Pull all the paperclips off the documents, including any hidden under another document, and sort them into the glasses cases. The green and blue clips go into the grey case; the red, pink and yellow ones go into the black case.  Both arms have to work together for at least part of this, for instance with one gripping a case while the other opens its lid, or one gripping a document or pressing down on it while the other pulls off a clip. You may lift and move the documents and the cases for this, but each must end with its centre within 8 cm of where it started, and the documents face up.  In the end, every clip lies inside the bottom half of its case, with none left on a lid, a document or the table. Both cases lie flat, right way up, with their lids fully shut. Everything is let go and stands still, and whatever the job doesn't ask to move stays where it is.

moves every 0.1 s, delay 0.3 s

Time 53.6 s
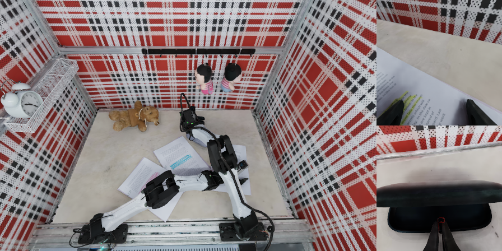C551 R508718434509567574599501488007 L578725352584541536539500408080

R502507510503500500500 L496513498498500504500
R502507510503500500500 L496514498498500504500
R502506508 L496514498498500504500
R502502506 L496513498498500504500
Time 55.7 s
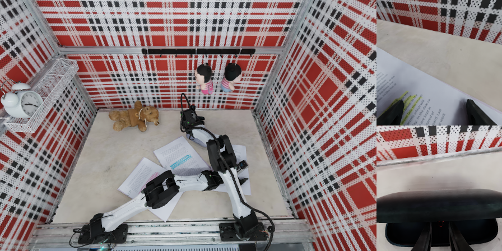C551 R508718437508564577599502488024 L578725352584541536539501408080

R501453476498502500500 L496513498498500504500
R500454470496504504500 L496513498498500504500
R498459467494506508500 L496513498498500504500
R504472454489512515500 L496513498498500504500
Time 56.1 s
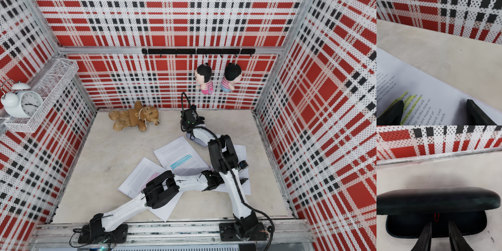C551 R510714435509565576599500488024 L578725352584541536539501408080

R509483443484517521500 L496513498498500504500
R519498425477525526500 L496514498498500504500
R526509414473531529500 L496514498498500504500
R531519406469537530500 L496513498498500504500
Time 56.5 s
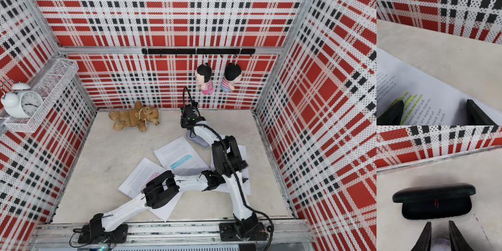C551 R510704427509569572598507481024 L578725352584541536539501408080

R533523404468541529500 L496513498498500504500
R536525407468545526500 L496513498498500504500
R535525407468547524500 L496514498498500504500
R533525412469544519500 L496513498498500504500
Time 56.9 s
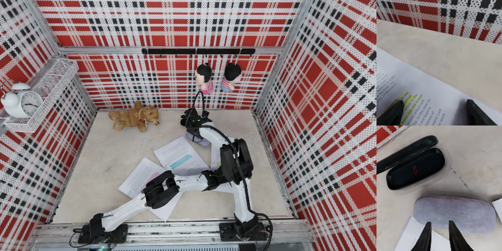C551 R517707405506586551585522452024 L578725352584541536539501408080

R533524416471541515500 L496513498498500504500
R527518433476532510500 L496513498498500504500
R521513445481525506500 L496514498498500504500
R511503463488515504500 L496514498498500504500
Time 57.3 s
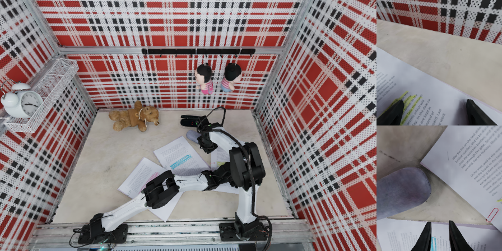C551 R530716381502597522552518416024 L578725352584541536539501408080

R505498473492509502500 L496514498498500504500
R503494479494505501500 L496514498498500504500
R503494481495504500500 L496513498498500504500
R504494481495503500500 L496514498498500504500
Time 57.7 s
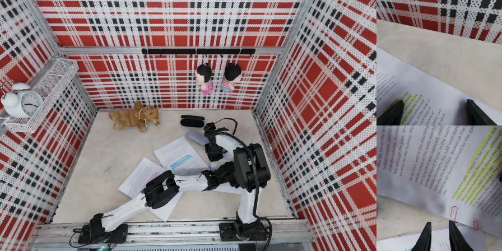C551 R536722370500600507531507405024 L578725352584541536539501408080

R504494481495503500500 L496513498498500504500
R504495483495502500500 L496514498498500504500
R503498488496501500500 L496514498498500504500
R502501492497501499500 L496513498498500504500
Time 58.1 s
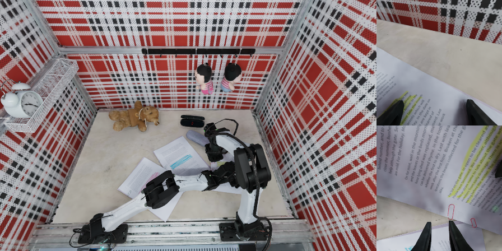C551 R536721369499600506529506404024 L578725352584541536539501408080

R501502496 L496513498498500504500
L496514498498500504500
L496513498498500504500
L496513498498500504500
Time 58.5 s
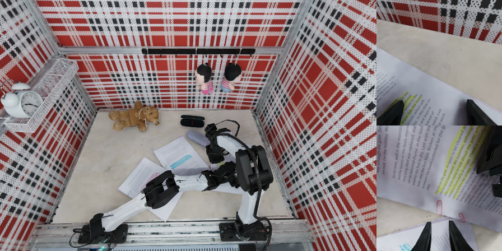C551 R536720365499600502527503404024 L578725352584541536539501408080

L496514498498500504500
R500503504501500500500 L496513498498500504500
R500505506502501501500 L496513498498500504500
R500510506502502500500 L496514498498500504500
R501514507502503500500 L496513498498500504500
R501517506501503500500 L496513498498500504500
R502519506 L496514498498500504500
R502520504 L496514498498500504500
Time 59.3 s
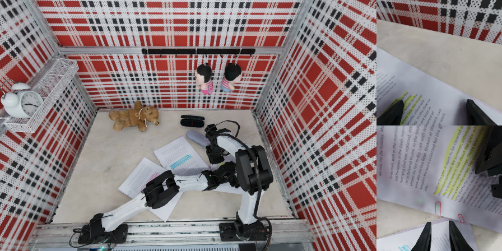C551 R537721365499600502526503403024 L578725352584541536539501408080

R502520502499501499500 L496514498498500504500
R501517503 L496514498498500504500
R501514504 L496514498498500504500
R501512504 L496514498498500504500
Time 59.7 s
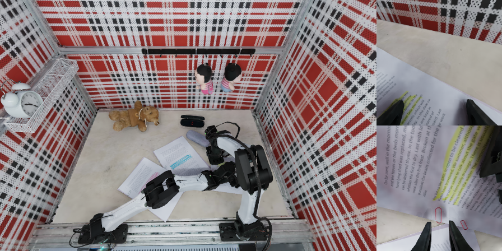C551 R537724365499600503524503403024 L578725352584541536539501408080

R501511503 L496513498498500504500
R501510502 L496513498498500504500
R501510502 L496514498498500504500
R502509501 L496514498498500504500
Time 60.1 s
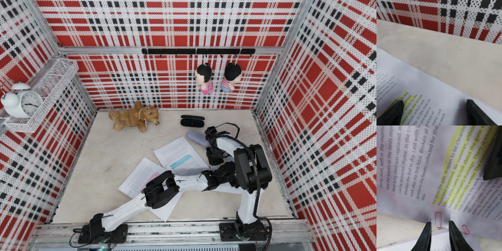C551 R537725365499600503524503403024 L578725352584541536539501408080

R502505502 L496514498498500504500
R501502502 L496513498498500504500
R501502502 L496513498498500504500
R501502501 L496514498498500504500
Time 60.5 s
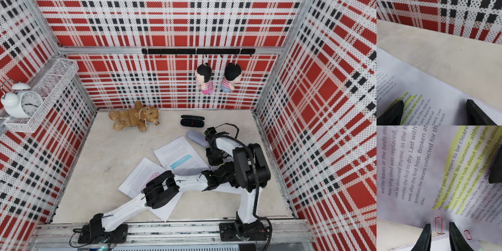C551 R537727365499600502524502403024 L578725352584541536539501408080

R501502502 L496514498498500504500
R501502501 L496514498498500504500
R501502501 L496514498498500504500
R501502501 L496514498498500504500
R501502501 L496513498498500504500
R501502500 L496513498498500504500
R501502500 L496514498498500504500
R501502500499500500495 L496513498498500504500
R501502500499500500495 L496514498498500504500
R501501500500500500495 L496514498498500504500
R501502500500500500495 L496513498498500504500
R500502500500500500495 L496514498498500504500
R500502500500500500495 L496513498498500504500
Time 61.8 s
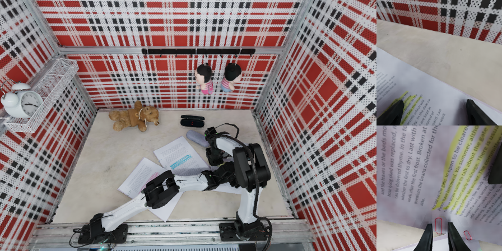C551 R537727365499600502524502403020 L578725352584541536539501408080

R500502500499500500495 L496513498498500504500
R500501500499500500495 L496513498498500504500
R500502499499500500495 L496513498498500504500
R499502499500500500495 L496513498498500504500
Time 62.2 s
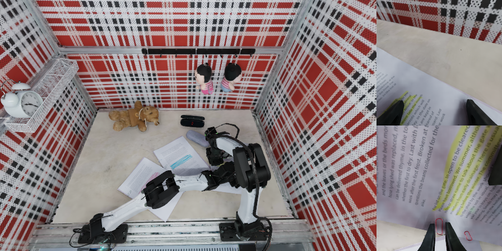C551 R537727366499600502523502403014 L578725352584541536539501408080

R499502499500499500495 L496513498498500504500
R499502498499499500495 L496513498498500504500
R500502497499499500495 L496513498498500504500
R500502497499499500495 L496513498498500504500
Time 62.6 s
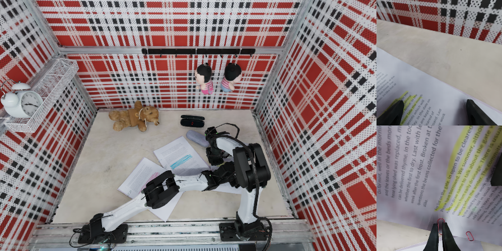C551 R537727366499600503523503403007 L578725352584541536539501408080

R500502498499499500509 L496513498498500504500
R500501498 L496513498498500504500
R500501498 L496513498498500504500
R499501498 L496513498498500504500
R499499498 L496513498498500504500
R499498497 L496513498498500504500
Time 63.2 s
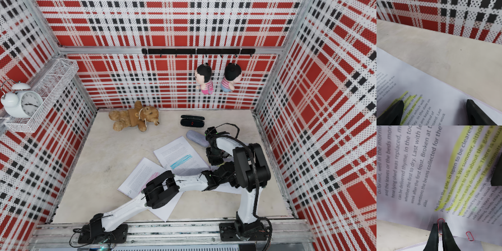C551 R537727366499600503523503403007 L578725352584541536539501408080

R498495498 L496513498498500504500
R496492499500499502500 L496513498498500504500
R493491499500499503500 L496513498498500504500
R490489500500498505500 L496514498498500504500
R487490499500498506500 L496514498498500504500
R484491498500499507500 L496513498498500504500
R481491497500499507500 L496513498498500504500
R478492497500499506500 L496513498498500504500
R476492496500499506500 L496513498498500504500
R472493495500498506500 L496513498498500504500
R470493494499498506500 L496513498498500504500
R470493493499498506500 L496513498498500504500
R473491495499498506500 L496513498498500504500
R475490496499498506500 L496513498498500504500
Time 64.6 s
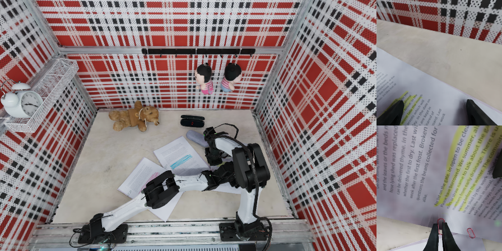C551 R535727366499600503523504403007 L578725352584541536539501408080

R479488497499498506500 L496513498498500504500
R482486497499499506500 L496513498498500504500
R485486497500499505500 L496513498498500504500
R486486498500499505500 L496513498498500504500
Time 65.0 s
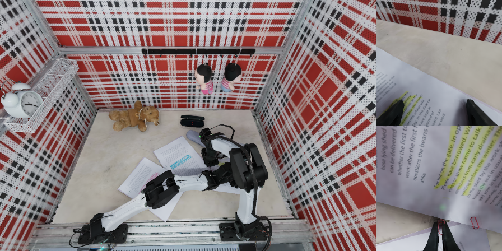C551 R530728365497600503524504403007 L578725352584541536539501408080

R487486498500499505500 L496513498498500504500
R487486498500499505500 L496513498498500504500
R487486498500498505500 L496513498498500504500
R487486498500498504500 L496514498498500504500
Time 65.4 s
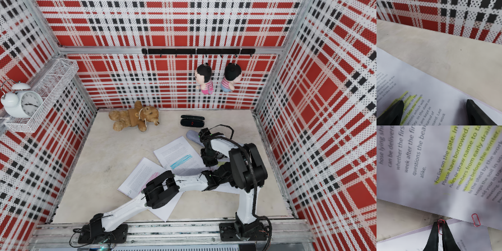C551 R529728365497600503524504403007 L578725352584541536539501408080

R490487498500499504500 L496513498498500504500
R494488499 L496513498498500504500
R498491499 L496514498498500504500
R500492500 L496513498498500504500
R500493502 L496514498498500504500
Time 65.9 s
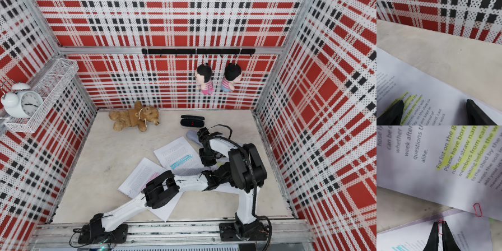C551 R526726364494600502525503403007 L578725352584541536539501408080

R500495503 L496514498498500504500
R501498502 L496513498498500504500
L496514498498500504500
L496514498498500504500
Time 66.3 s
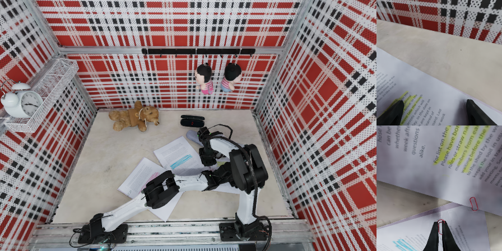C551 R526724364492600502525504403007 L578725352584541536539501408080

L496514498498500504500
R504495500500496498500 L496514498498500504500
R506490500501492496500 L496513498498500504500
R503477519509482493500 L496514498498500504500
R500467539518473491500 L496514498498500504500
R495461564528462487500 L496514498498500504500
R491461577533454483500 L496513498498500504500
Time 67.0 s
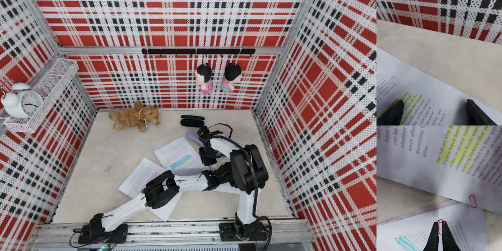C551 R526723364493600502527504404007 L578725352584541536539501408080

R488464588536451476500 L496514498498500504500
R487468596538450470500 L496514498498500504500
R486477598537453465500 L496514498498500504500
R485481597535457461500 L496513498498500504500
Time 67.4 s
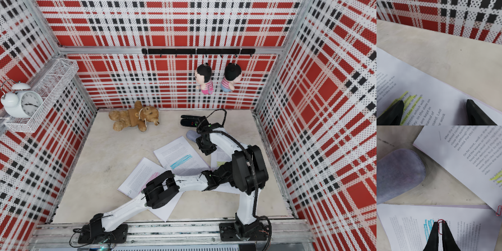C551 R524709381497596527557524422007 L578725352584541536539501408080

R485487590532465463500 L496514498498500504500
R484489585529471467500 L496514498498500504500
R487499566523480475500 L496513498498500504500
R490506552517487482500 L496514498498500504500
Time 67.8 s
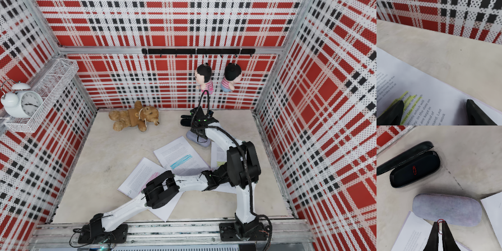C551 R519700408502581558590523464007 L578725352584541536539501408080

R494514537512492488500 L496513498498500504500
R496518530509496493500 L496514498498500504500
R498524526507498496500 L496513498498500504500
R499528525506499498500 L496514498498500504500
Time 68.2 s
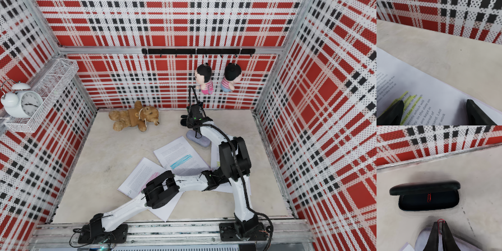C551 R515701425505569573599506487007 L578725352584541536539501408080

R499531525505499498500 L496514498498500504500
R501531524505500499500 L496514498498500504500
R502528523504500499500 L496514498498500504500
R504526521504500499500 L496514498498500504500
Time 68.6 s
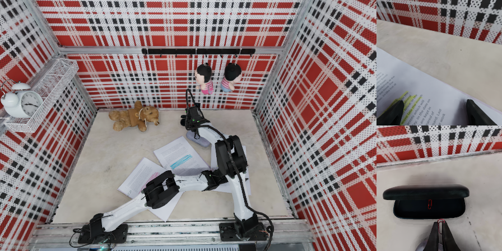C551 R514707429506567574599503490007 L578725352584541536539501408080

R503520519504500499500 L496513498498500504500
R502517517504500500500 L496513498498500504500
R500512514504500500500 L496514498498500504500
R500509513505499500500 L496514498498500504500
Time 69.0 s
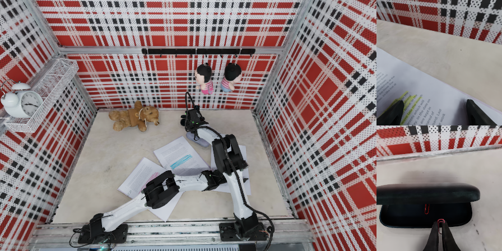C551 R514715432507567574599501490007 L578725352584541536539501408080

R500508511504499500500 L496514498498500504500
R500509511504499500500 L496514498498500504500
R501510510503500500500 L496514498498500504500
R501510510503500500500 L496514498498500504500
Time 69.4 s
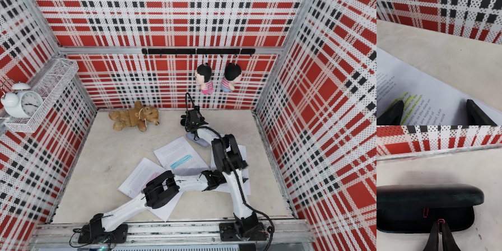C551 R515716433507567574599501490007 L578725352584541536539501408080

R501509508 L496513498498500504500
R500505506 L496514498498500504500
R499498505 L496514498498500504500
R499495503 L496514498498500504500
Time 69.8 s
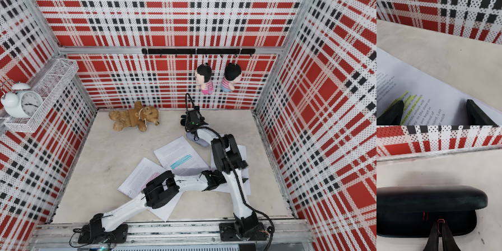C551 R515718435507566575599501490007 L578725352584541536539501408080

R499497502 L496513498498500504500
L496513498498500504500
L496514498498500504500
L496514498498500504500
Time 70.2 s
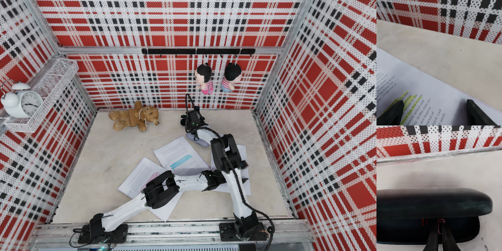C551 R515719436506564576600502490007 L578725352584541536539501408080

L496514498498500504500
L496514498498500504500
R500501499500500500518 L496514498498500504500
R500501499500500500518 L496514498498500504500
R500499499500500500511 L496514498498500504500
R500498500 L496514498498500504500
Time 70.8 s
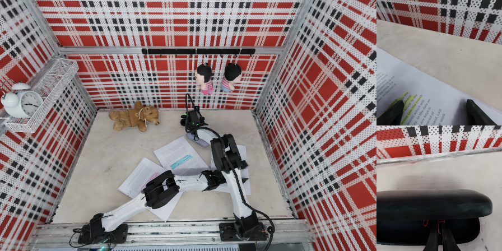C551 R515718436506564577600502490010 L578725352584541536539501408080

R500494499 L496514498498500504500
R500491499 L496514498498500504500
R501487495 L496514498498500504500
R501482492 L496514498498500504500
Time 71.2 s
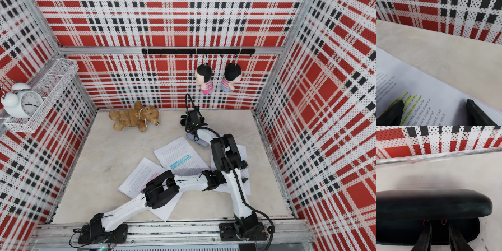C551 R515718436506564577600502490024 L578725352584541536539501408080

R501475487499501499500 L496513498498500504500
R502467482 L497512499498500503500
R501457478498501500500 L499504499499500501500
R502450476498501501500 L501496500500500499500
R499452472496503504500 L505479501502500496500
R498458466493505508500 L509462503503500492500
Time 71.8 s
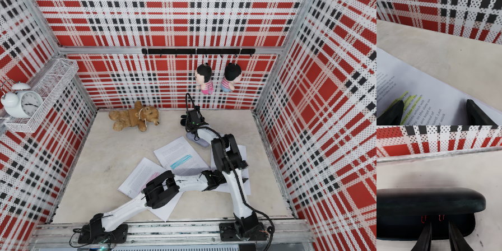C551 R516716435507565575599500490024 L578725352584541536539501408080

R501474448486509513500 L510451503504500490500
R505486433481512517500 L510440503505500487500
R512500414475516520500 L497441500504499490500
R517511402471519521500 L485442497503498493500
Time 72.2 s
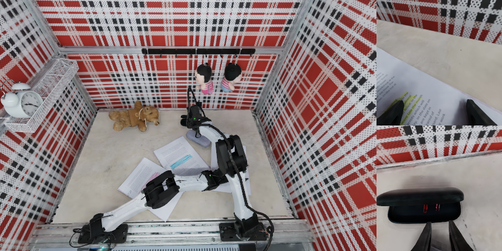C551 R517705429508568573599503487024 L578725352584541536539501408080

R518519397469523521500 L467443494500492497500
R519523396468526520500 L456444493499487499500
R519525398468528518500 L460442489499480498500
R520525400467530517500 L469439487500474496500
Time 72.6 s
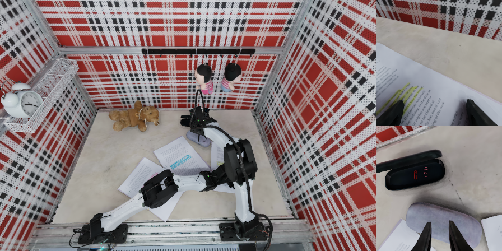C551 R521705407505583555594514471024 L573725350582544536540501408080

R523525406469529513500 L489436479503474492500
R524524410471528510500 L501434473505477489500
R520519426477522506500 L509435477506483486500
R515513440481517504500 L512436484506487485500
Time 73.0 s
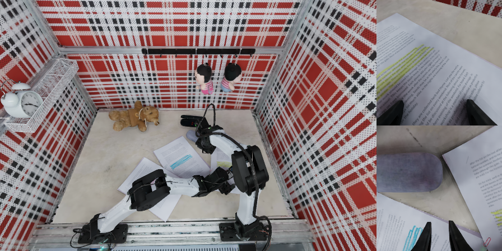C551 R527714380501596527581515444024 L558725342569557545554502416080

R508503462488510502500 L511436498506491484500
R505498474492507502500 L512435506505493483500
R504495480495504501500 L513435510505495483500
R504495481496503500500 L514435510505496483500
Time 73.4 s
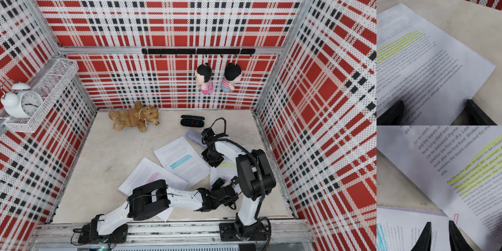C551 R533721362499600507568506427024 L557725331560558555565506424080

R505495482496502500500 L514435510505497484500
R505496483496502500500 L514435510505497484500
R504496485496502500500 L514436509505497484500
R503498489497501499500 L516437507505498483500
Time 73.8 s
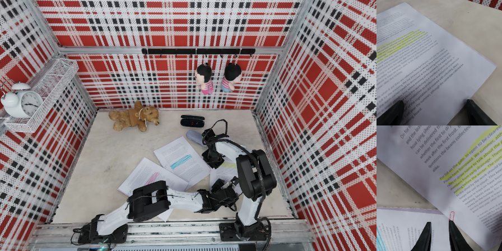C551 R534721360498600506566506425024 L557725331559558557566506426080

R502500493 L516442506504499484500
R501501497 L515454504503500486500
L510473502502500491500
L505492500500501496500
